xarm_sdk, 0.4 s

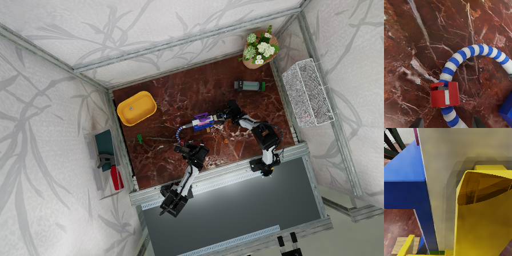R 367 -26 52, 0 97 -24, 100 0 0, 41. L 252 173 67, 59 27 -76, 69 -65 31, 44. Camera 285 116 1378, 5 -1 -100, -27 -96 0
right.set_servo_cartesian([366.7, -25.6, 51.8, 179.4, -75.9, 90.7])
right.set_gripper_position(370)
left.set_servo_cartesian([252.3, 173.1, 67.2, 157.7, -34.9, 60.0])
left.set_gripper_position(399)

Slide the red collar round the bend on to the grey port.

right.set_gripper_position(270)
left.set_servo_cartesian([251.6, 177.4, 67.4, 155.4, -34.1, 67.5])
left.set_gripper_position(402)
